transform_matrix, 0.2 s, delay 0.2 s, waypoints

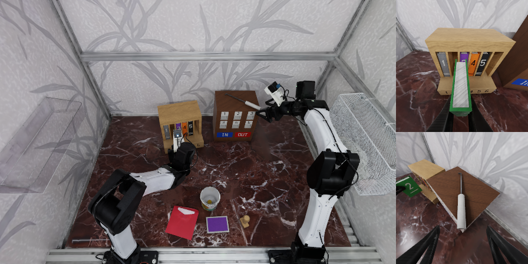R 548 -238 255, 56 64 -52, 75 -66 1, 83. L 438 139 140, 93 14 -35, 16 -99 4, 22. Camera -119 59 889, 64 0 -77, -1 -100 0
right matrix: 0.335 0.754 0.564 0.548 0.393 -0.656 0.644 -0.238 0.856 0.006 -0.517 0.255; gripper: 0.083
left matrix: 0.337 0.161 0.928 0.438 0.091 -0.986 0.138 0.139 0.937 0.038 -0.347 0.140; gripper: 0.022

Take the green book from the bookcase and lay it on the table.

right matrix: 0.276 0.768 0.578 0.485 0.393 -0.639 0.661 -0.251 0.877 0.045 -0.478 0.275; gripper: 0.094
left matrix: 0.254 0.233 0.939 0.396 0.354 -0.926 0.134 0.101 0.900 0.298 -0.318 0.148; gripper: 0.000
